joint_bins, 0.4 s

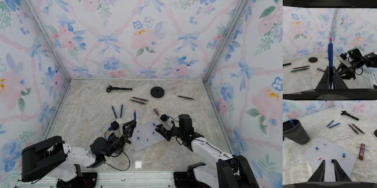R joints 14 66 21 6 -40 -21, 250 -129 102, 41 77 -48, 85 -52 -10, 23. L joints -62 82 15 81 -17 -7, 215 9 238, 69 -68 23, -72 -66 19, 9. Camera -126 -18 888, 63 -1 -78, -1 -100 1

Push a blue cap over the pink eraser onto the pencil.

130 159 122 159 132 122 66 128 128 128 128 128 128 0
